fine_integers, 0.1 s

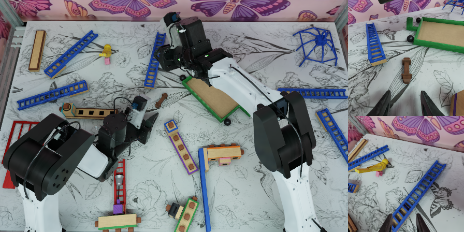R 534 40 113, 53 58 -62, 50 -80 -33, 31. L 382 77 28, 77 -52 -38, -56 -83 0, 43. Camera 3 2 866, 40 0 -92, 0 -100 0
53444,3990,11308,-23938,-4915,-9531,3141,38211,7741,2806,22653,-6883,15160,4309

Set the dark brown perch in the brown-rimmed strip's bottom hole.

53443,3990,11307,-23938,-4915,-9531,3218,39804,6594,1934,22691,-6839,15145,4290
